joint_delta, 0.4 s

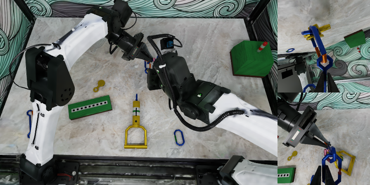R joints 46 79 54 -12 20 27, 323 -59 194, 77 30 -57, 23 -95 -19, 6. L joints -26 139 127 -66 53 -84, 395 -39 143, -24 -78 -58, 82 -48 31, 6. Camera -2 -18 698, 42 3 -91, 2 -100 -2

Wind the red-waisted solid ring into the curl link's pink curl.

R497505512481481502494 L500500500498496504494
